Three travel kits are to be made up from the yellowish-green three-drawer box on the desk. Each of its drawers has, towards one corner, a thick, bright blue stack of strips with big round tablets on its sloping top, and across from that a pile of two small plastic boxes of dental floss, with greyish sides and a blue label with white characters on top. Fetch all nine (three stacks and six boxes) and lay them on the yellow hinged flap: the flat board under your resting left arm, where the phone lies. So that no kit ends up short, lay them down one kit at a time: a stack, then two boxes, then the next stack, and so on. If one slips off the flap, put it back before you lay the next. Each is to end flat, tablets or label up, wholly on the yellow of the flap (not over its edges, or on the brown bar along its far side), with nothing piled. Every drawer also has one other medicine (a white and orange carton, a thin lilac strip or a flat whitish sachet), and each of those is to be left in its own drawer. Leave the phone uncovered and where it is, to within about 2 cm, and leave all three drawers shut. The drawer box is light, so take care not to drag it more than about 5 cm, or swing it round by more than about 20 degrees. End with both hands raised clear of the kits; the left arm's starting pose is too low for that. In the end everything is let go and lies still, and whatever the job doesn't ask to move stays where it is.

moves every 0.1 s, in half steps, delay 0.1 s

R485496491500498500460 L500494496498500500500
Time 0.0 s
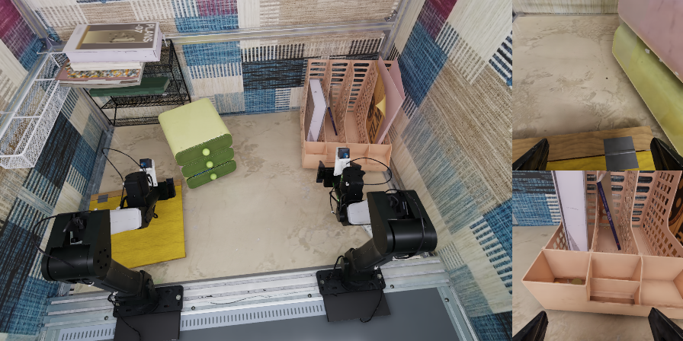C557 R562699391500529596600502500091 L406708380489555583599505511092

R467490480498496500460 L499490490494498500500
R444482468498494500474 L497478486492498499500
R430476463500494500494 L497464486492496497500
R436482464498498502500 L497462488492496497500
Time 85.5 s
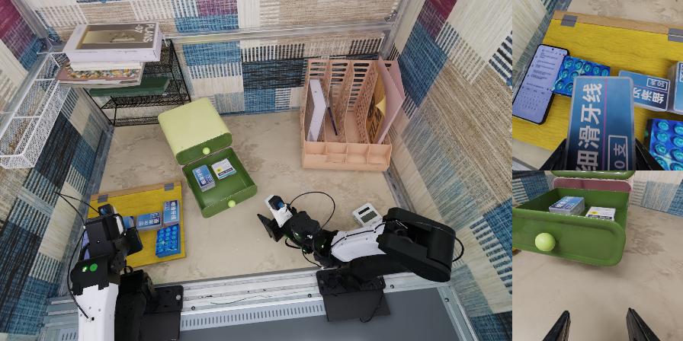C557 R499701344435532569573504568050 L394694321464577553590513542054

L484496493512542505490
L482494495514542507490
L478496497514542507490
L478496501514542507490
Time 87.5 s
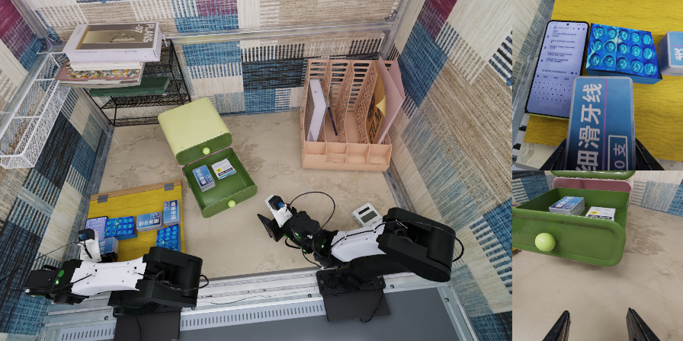C557 R499701344435532569573504568050 L380705309475578558596511527054

L495484516511504509490
L497486512510504507490
L497490508506502504490
L500494506
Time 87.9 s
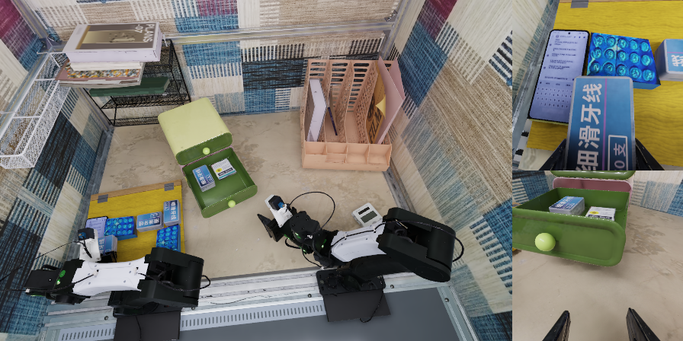C557 R499701344435532569573504568050 L380704310474575561596512527054

L498496502
hold
hold
hold
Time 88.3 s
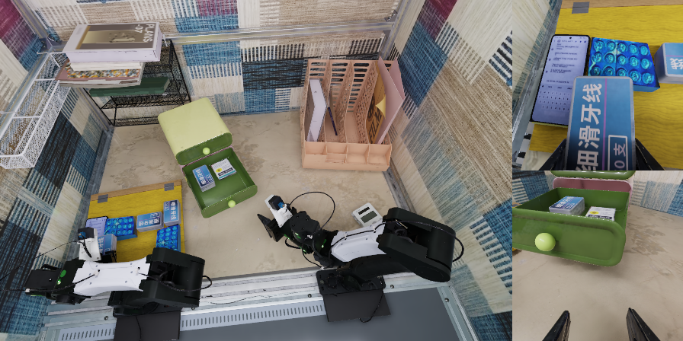C557 R499701344435532569573504568050 L379703311473574562596513526054

L498510498500502502490
L496520498502506504490
L494538500502504504490
L492548499
L492548501
L492544501
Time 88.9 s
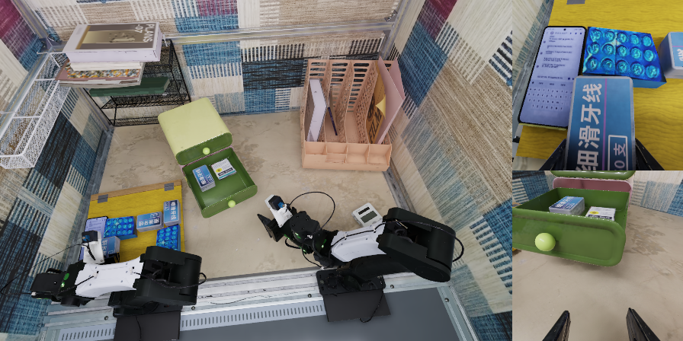C557 R499701344435532569573504568050 L380708311474573563596512526054

L494530502500502504490
L500520502498502500490
L500508502
L500506500
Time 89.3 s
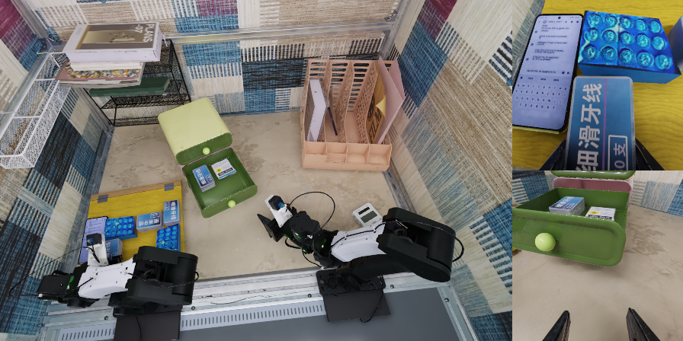C557 R499701344435532569573504568050 L379714311474573563596513525054

L502506498
L502506498
L502506498498500498521
L502506498498500498521
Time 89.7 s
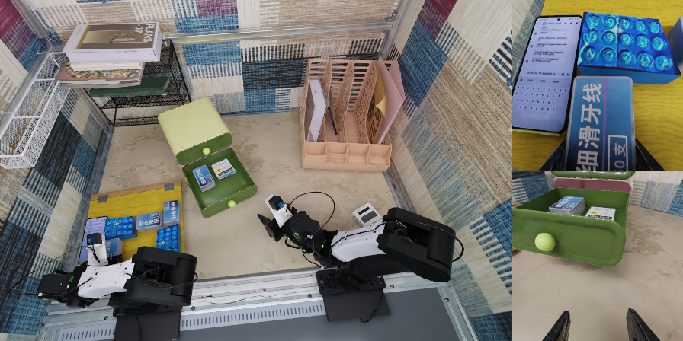C557 R499701344435532569573504568050 L379714311474573563596513524054

L502506498498500498519
L504506498
L504504498
L502504498
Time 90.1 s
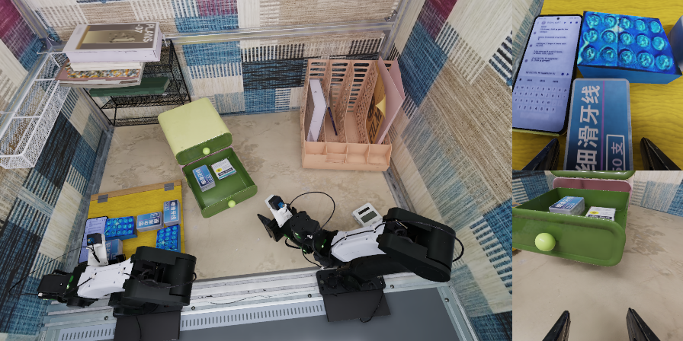C557 R499701344435532569573504568050 L379714311474573563596513524073

L504490496
L508476497498500498500
L510448495
L506418494498500498500
L510414503498496500500
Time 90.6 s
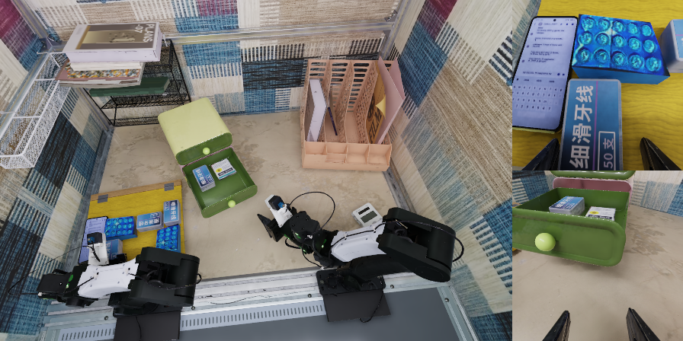C557 R499701344435532569573504568050 L381711311475574563596512524073

L521426509498494498500
L539454519498490494500
L541468523497486492500
L536476525497482492500
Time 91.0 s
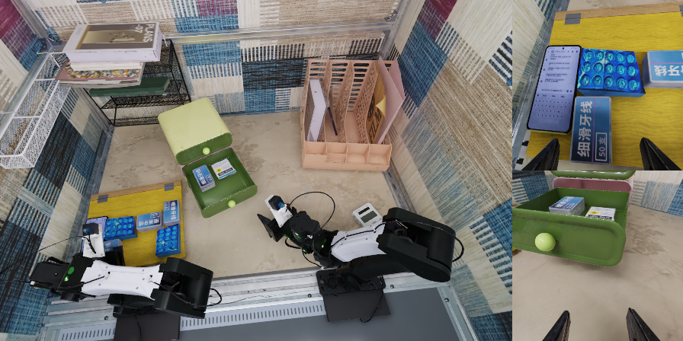C557 R499701344435532569573504568050 L384700314474572564596515522073

L529476522496476494500
L521476521498470498500
L513474521500468500500
L504470524502464504500
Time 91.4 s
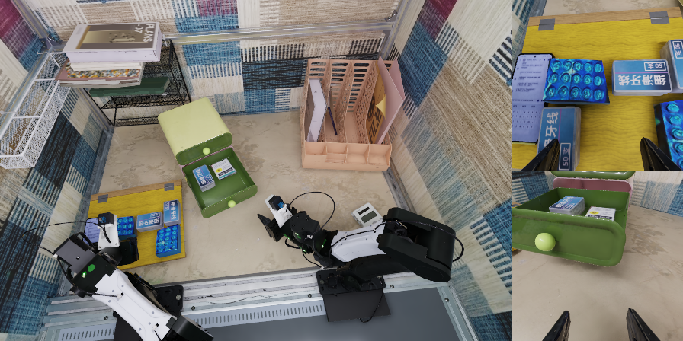C557 R499701344435532569573504568050 L393699319479575563598511519073

L498466526504460506500
L496458532507460509500
L491452538511460511500
L491450545513458509500
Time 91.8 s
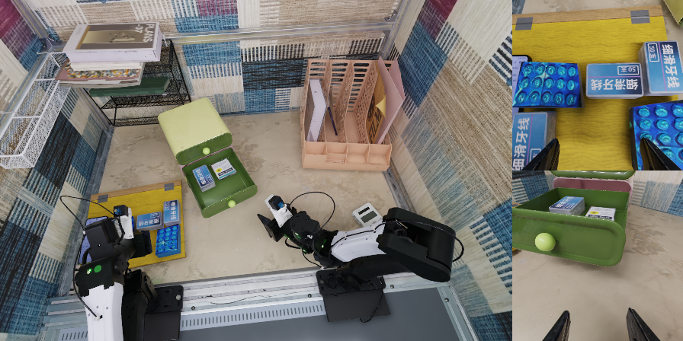C557 R499701344435532569573504568050 L403699324481578559598510518073

L499448550515460509500
L510442561520462507500
L520438567522462507500
L504444556522464505500
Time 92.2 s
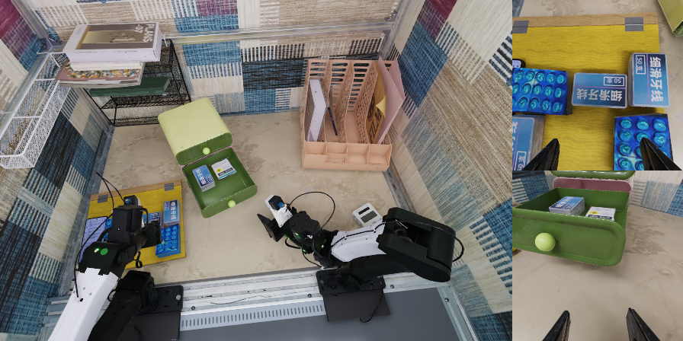C557 R499701344435532569573504568050 L409697330476580556596512524073

L510446559522466505500
L516446561522468503500
L530446562520476503500
L536448567518476503500
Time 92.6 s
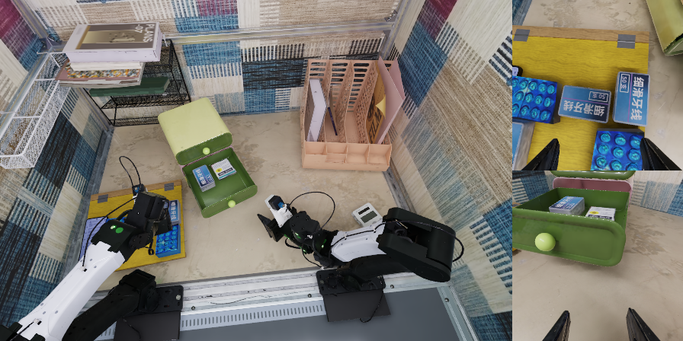C557 R499701344435532569573504568050 L413694336471579554594513531073

L538448567518476503500
L538446567518478503500
L540448567518478505500
L542452563516478505500
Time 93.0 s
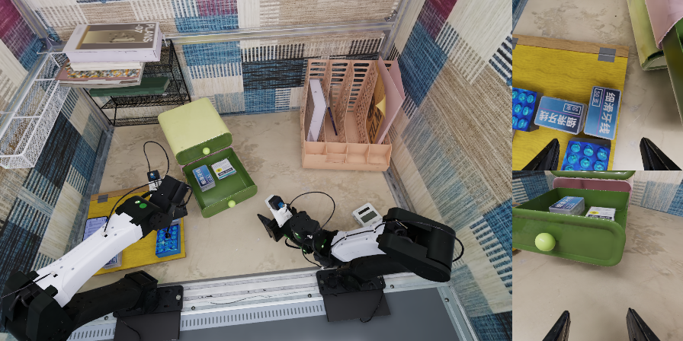C557 R499701344435532569573504568050 L424690346468579553592513537073

L546456563514480507500
L525462546512484507500
L523464544512484507500
L529464546509484509500
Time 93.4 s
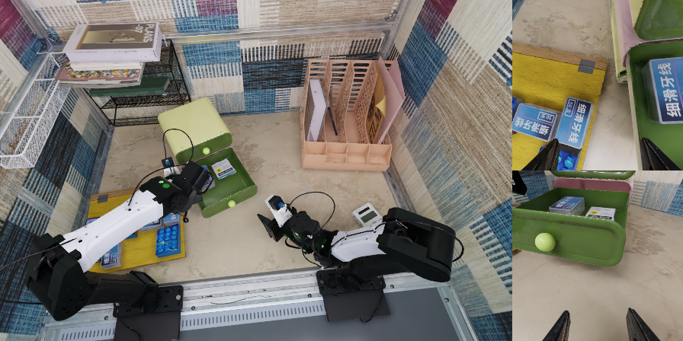C557 R499701344435532569573504568050 L434688355465578552590512542073

L546464557507484509500
L529468544507486509500
L520472535507486509500
L512474529507488511500
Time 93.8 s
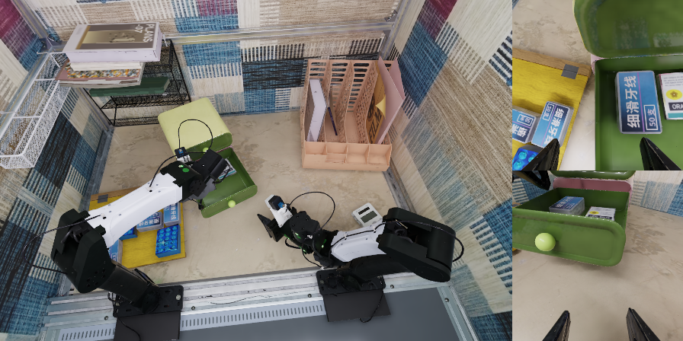C557 R499701344435532569573504568050 L442686362464578551588511546073

L520474533507488511500
L518476531507490511500
L510476527507490511500
L499476520507492511500
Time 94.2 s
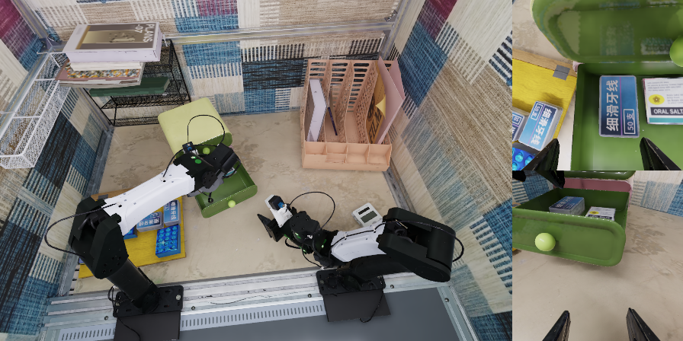C557 R499701344435532569573504568050 L448685366462578550587511548073

L495476516507492511500
L495478516507494511500
L499478518507494511500
L501478518507494511500
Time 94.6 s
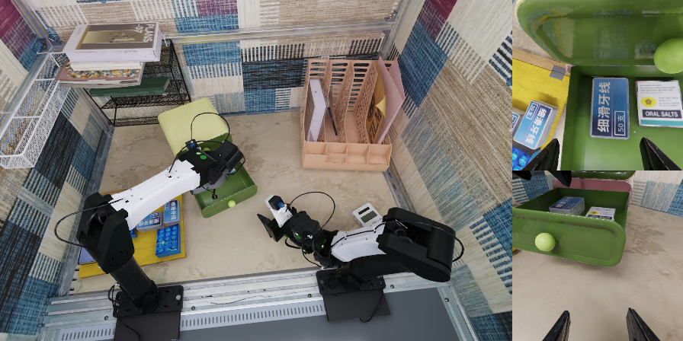C557 R499701344435532569573504568050 L450684368461578549586511550073

L499478518507494513500
L499478518507494513500
L493480514507496513500
L487480511507496511500
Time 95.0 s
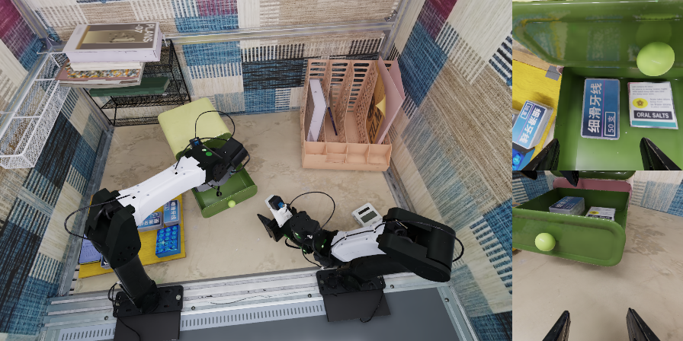C557 R499701344435532569573504568050 L453684370461578549585511551073

L483480509507496511500
L483480509507496511500
L483480509507496511500
L483480509507496511500
L485482507507496509500
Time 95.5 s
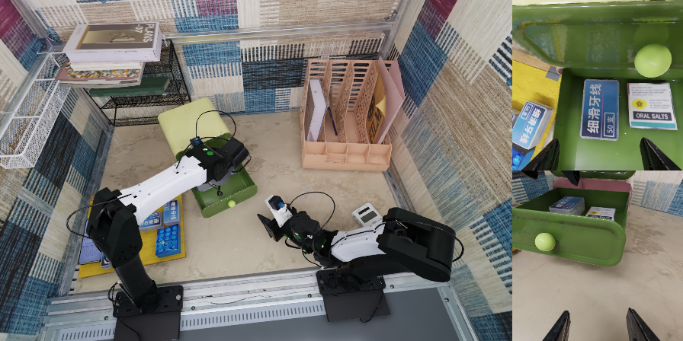C557 R499701344435532569573504568050 L452684370459577549585512551073

L490488505506498506500
L494494504
L496498502
hold
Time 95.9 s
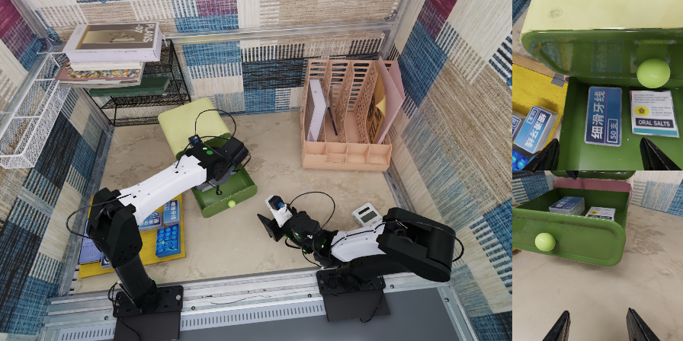C557 R499701344435532569573504568050 L451682371456574551584513553073

hold
hold
L498506506504496504500
L497514514509494509500
L497532518513490513500
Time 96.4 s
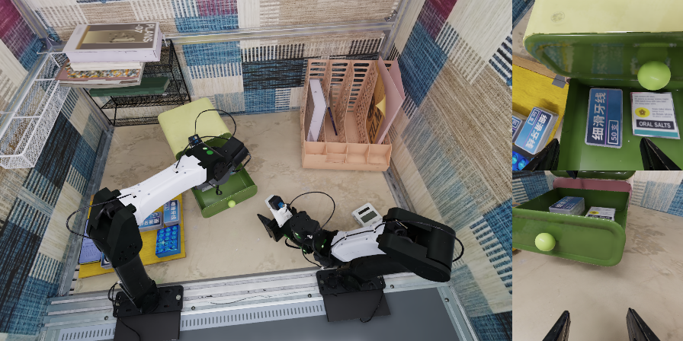C557 R499701344435532569573504568050 L451682371455573551583514553073

L499550522515490513500
L503570514511494509500
L505584508508498505500
L506578502
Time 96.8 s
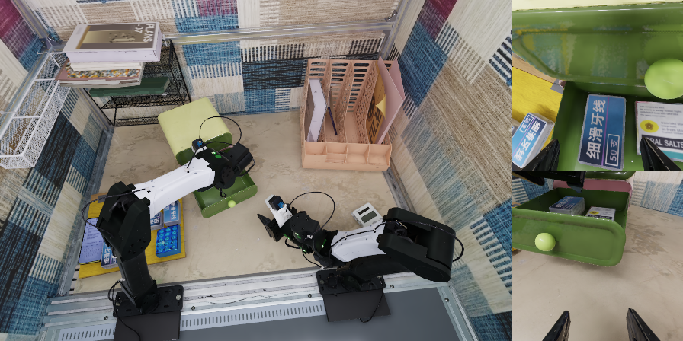C557 R499701344435532569573504568050 L450689374448568552580517557073

L506568500504500500500
L504548498
L504534496502500500500
L502520494
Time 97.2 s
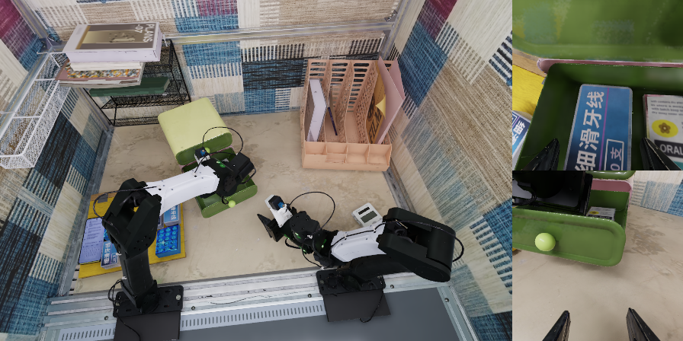C557 R499701344435532569573504568050 L450698374447567553580518558073

L502514496
L500514494
L501514492
L499514492498502502492
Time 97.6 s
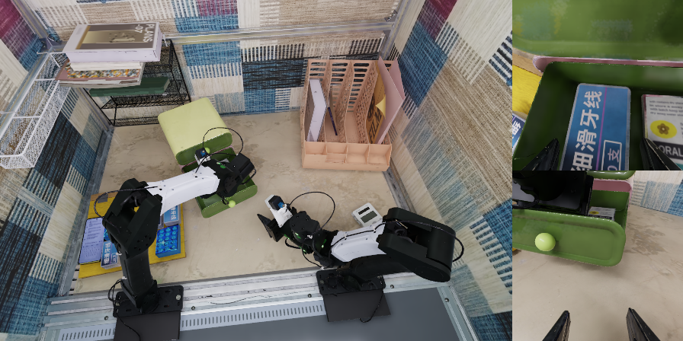C557 R499701344435532569573504568050 L450699374448566553580516558073

L499512492498502502492
L498508494498500502494
hold
hold
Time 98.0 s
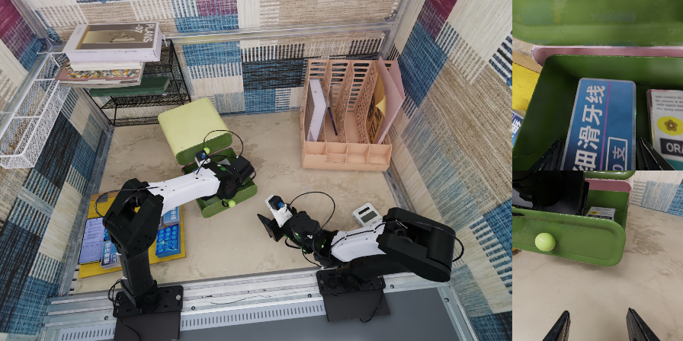C557 R499701344435532569573504568050 L450700373447566553580518558065

hold
L498498500500500500460
L498498500500500500460
L498498500500500500460
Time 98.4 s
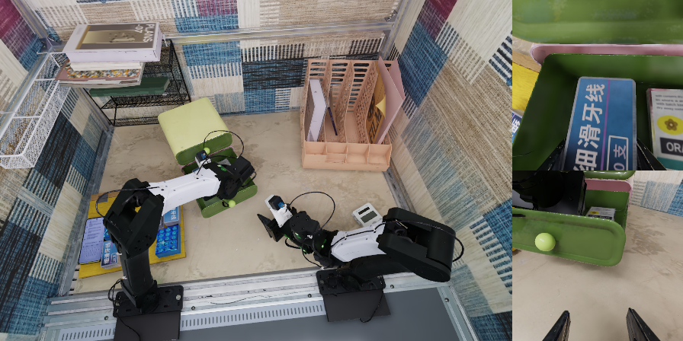C557 R499701344435532569573504568050 L450701373447566553580518558056

L498498500500500500460
L498498500500500500460
L501486492
L503472486
R492496499500504500500 L510446475500500502490
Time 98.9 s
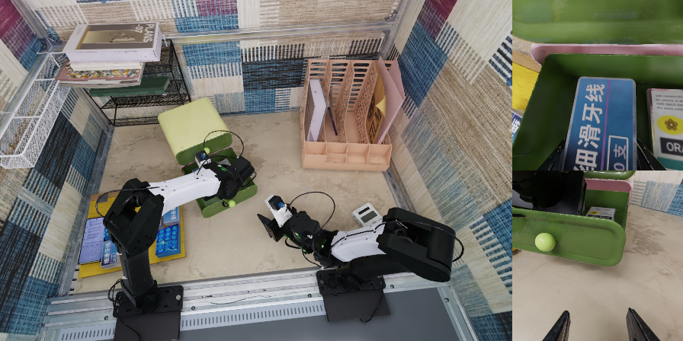C557 R499701344435532569573504568050 L450700373447566553580518558056

R484494499502508500500 L514422465
R472490498502516502500 L517398463
R462486497502520502500 L509386460
R462480501504526506500 L501388460502496498490
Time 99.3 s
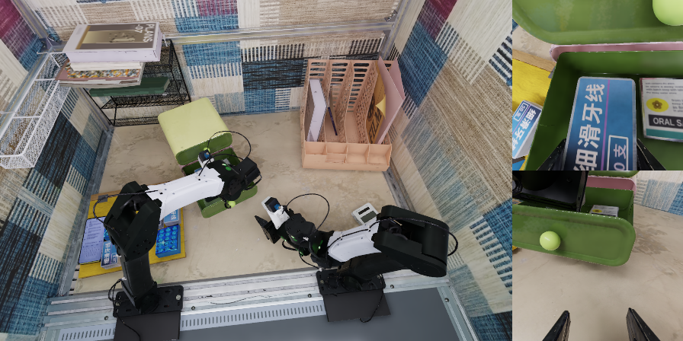C557 R496701342436533570574503567050 L453693368447566553580520556055

R456476503506532506500 L469404460508484497490
R450480501506538504500 L439418458516474495490
R460482501504534504500 L432438463516472495490
R463484508504532504500 L422446463518470495490
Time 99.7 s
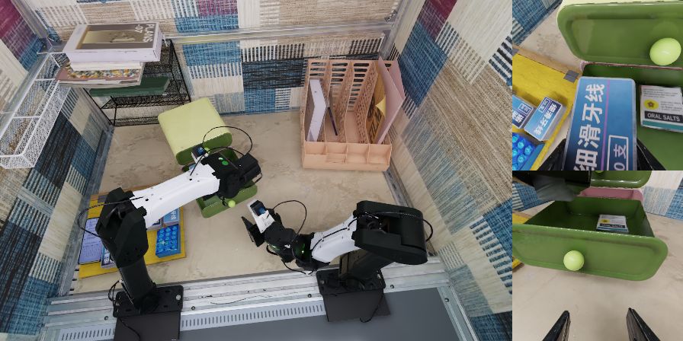C557 R486698340442530576580503560050 L451681363446566552577515562055

R469490514504532502500 L414456464520468495490
R463496512504528498500 L410462464518466497490
R462496522502518498500 L406458466520466495490
R470496534502512498500 L406458466522466495490
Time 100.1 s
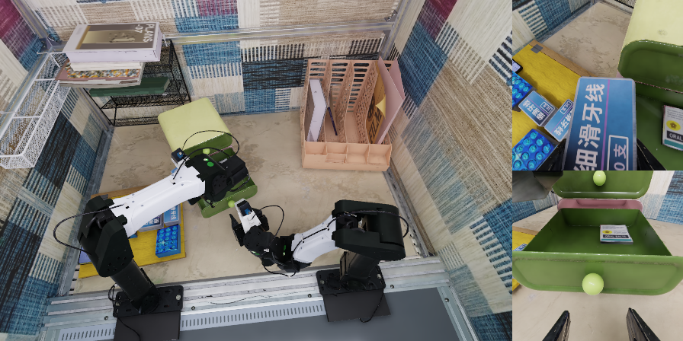C557 R477696342450527583586504551050 L440676358440563549568507573055

R475500540500508498500 L408462466520468495490
R477504547500506496500 L406466468522466495490
R473504546 L406472472522464495490
R475504538 L416478474520468497490
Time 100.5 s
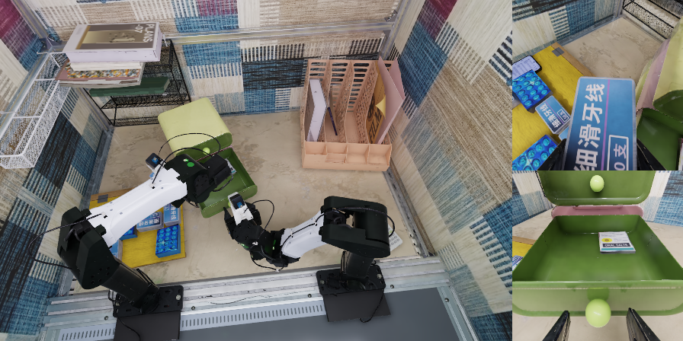C557 R473696348454526585588505546050 L427671353434560545554497584055

R467504546 L415488480512468497490
R460502557 L413496482504468496490
R460500559 L417502486500470496490
R458500563 L420512493496472496490
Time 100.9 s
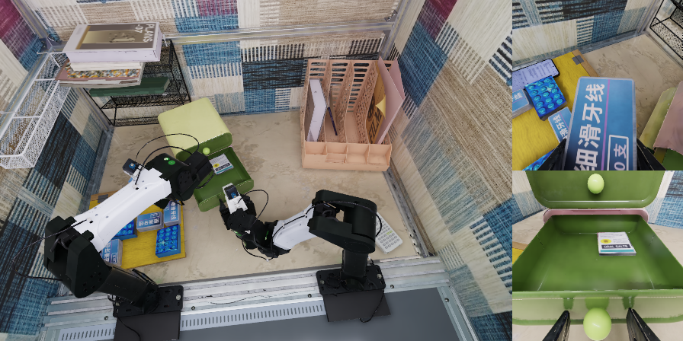C557 R469696356455527585589504546050 L413671351427559535538492592055

R456500565 L426524497492472493490
R453502567 L426530501490474493490
R453502567 L429540505487474491490
R455504567500494496500 L433550510483474491490
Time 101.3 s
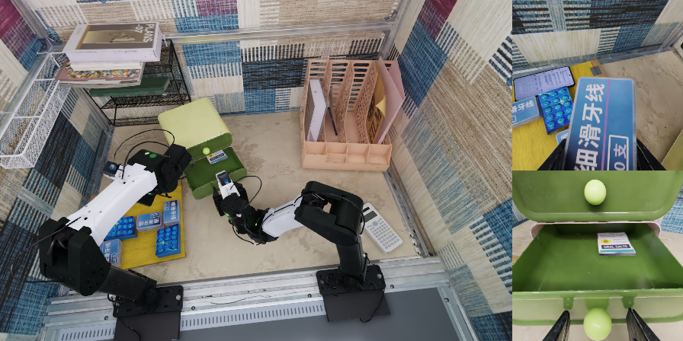C557 R463696367455527585589504545050 L399673350423560521521492598055

R455504567500494496500 L433554512483474489490
R458506563498496496500 L433554514483474489490
R462508560 L433548516487474487490
R464508554 L435546520489474487490
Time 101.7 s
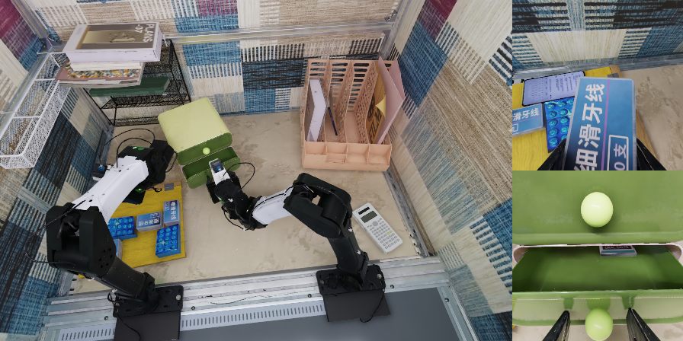C557 R457696378455526585589505546050 L387682351422562501503502600055

R471510544 L432542522491472487490
R475510536 L432542522491472487490
R480510531 L431542519489472487490
R480510529 L433546518489470489490
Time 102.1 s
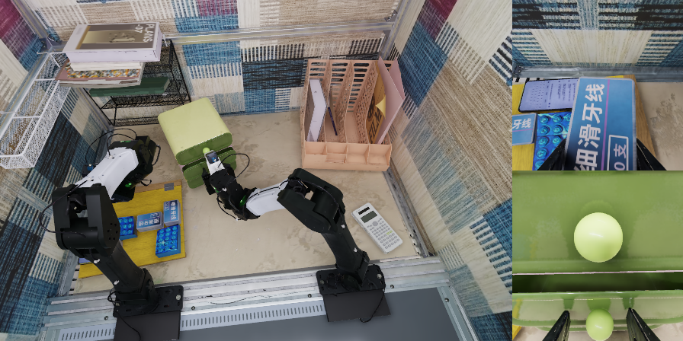C557 R453696385455526585589505546050 L374689353425564484486508599055

R482510529 L435548516487470489490
R482510525 L443548510487470489490
R487510519 L460554501491478489490
R491510515500500496500 L474558496495488492490
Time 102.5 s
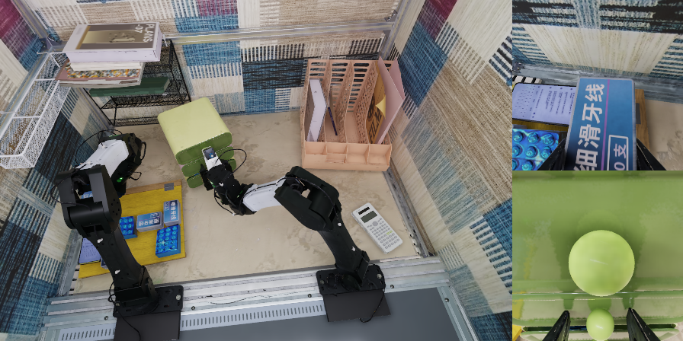C557 R451696389455527585589505546050 L363698357430564469471515595055

R493508512 L490542493499494492490
R495508512 L498528496501496492490
R504506496 L502516496501498492490
R511506483 L502512494498498494490
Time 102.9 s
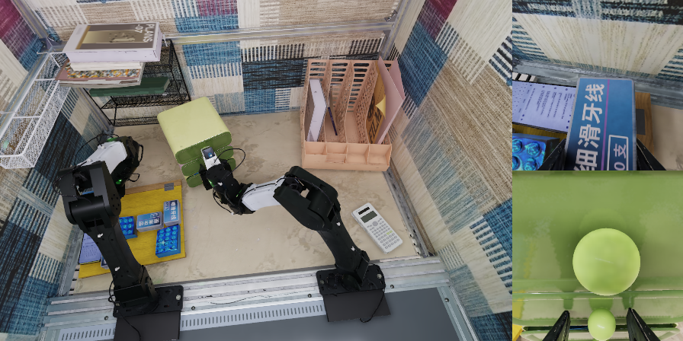C557 R450696389455527585589504546050 L360703357431564466468515594055

R525516458502500500496 L503510492496498494490
R538522438 L503510490496498494490
R528498448504502506500 L503510490496498494490
R506496466507502513500 L503508492496498494490
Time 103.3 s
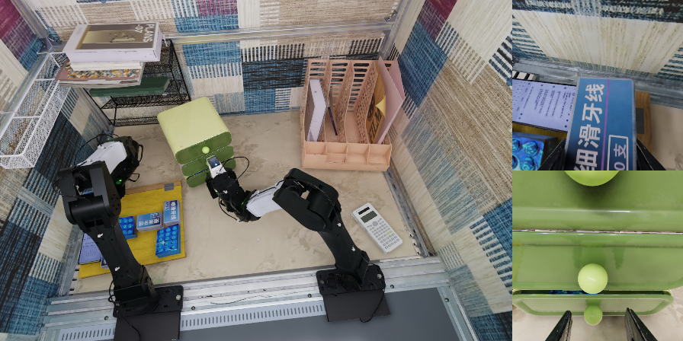C557 R455705383456532584588500547047 L360703357432565466468515593055

R497504488511502519500 L502504496
R500508496509504517500
R502544500504504506500
R500558504 L500496500
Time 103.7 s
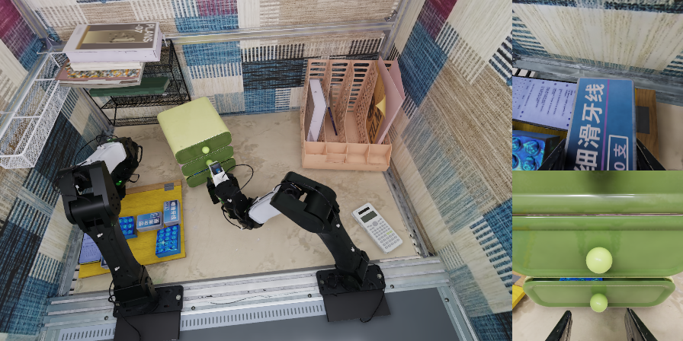C557 R455706380453527584588504547047 L361705356434566465467517593055

R498560506500502500500 L498496500
R493544518 L498496502
R486518527 L498496502
R480500531 L500496502
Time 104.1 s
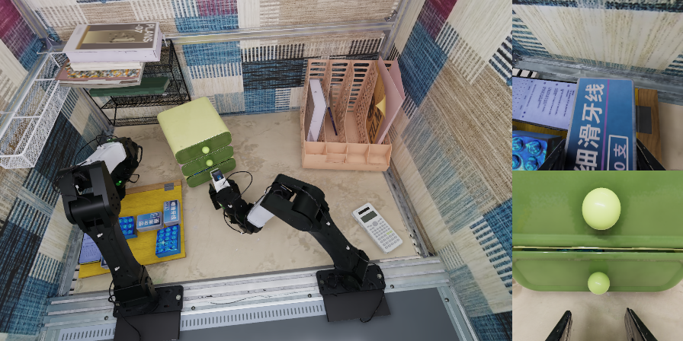C557 R455716380454529584588502547047 L361705356434566464468518593055

R484494527502502504500 L498496504
R489502521 L498496504
R491510517 L500496504
R491516517
